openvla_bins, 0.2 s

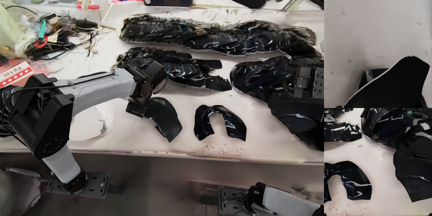R 373 -55 468, 3 -7 100, 99 10 -2, 95. L -88 -14 730, -11 23 97, 33 -91 25, 71. Camera 703, 2 -45 -89

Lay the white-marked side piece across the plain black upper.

128 128 128 128 128 128 255 128 128 128 127 128 129 226
